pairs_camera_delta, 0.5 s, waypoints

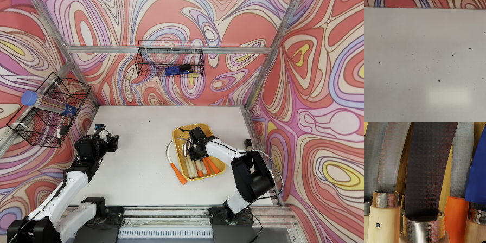R 73 195 905, -17 41 90, 95 -17 25, 20. L -365 81 830, 7 -42 90, 100 0 -8, 50. Camera 883, 0 -64 -77

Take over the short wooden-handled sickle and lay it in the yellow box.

R: position x=+6 y=+11 z=+4 rotation rx=-2.6 ry=+1.3 rz=-0.3 grip=-20 | L: position x=-14 y=-11 z=-1 rotation rx=+4.1 ry=-3.9 rz=+0.6 grip=+1
